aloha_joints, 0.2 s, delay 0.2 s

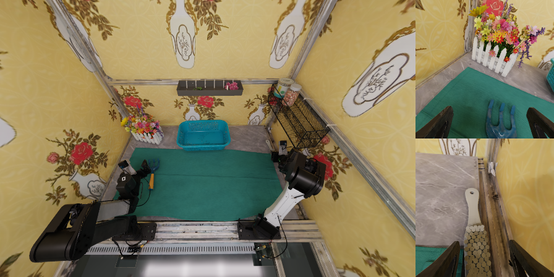R joints -36 119 55 32 -24 -22, 447 -538 46, 87 -11 -49, -7 -99 10, 58. L joints 2 74 2 60 -14 -14, 313 354 128, 94 27 -19, 31 -93 20, 92. Camera -60 -61 805, 64 0 -77, -1 -100 -1
[0.031, 1.288, 0.042, 1.056, -0.249, -0.246, 1.00, -0.626, 2.075, 0.955, 0.550, -0.427, -0.376, 0.63]

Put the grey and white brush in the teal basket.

[0.031, 1.288, 0.042, 1.056, -0.249, -0.246, 1.00, -0.584, 2.181, 1.112, 0.344, -0.384, -0.402, 0.15]
